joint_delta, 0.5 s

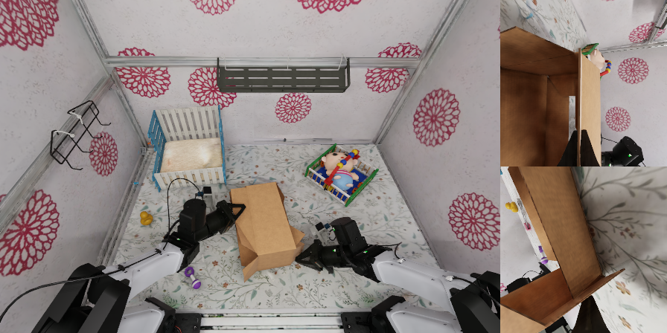R joints 25 73 19 -1 -41 53, 178 -99 47, 12 77 -62, -20 -60 -78, 0. L joints -24 77 25 32 25 -72, 309 86 151, 60 -73 -31, 5 -35 93, 2. Camera -57 52 803, 64 1 -77, -1 -100 -1

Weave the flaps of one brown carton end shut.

R536520523566530540500 L497497503490509501498
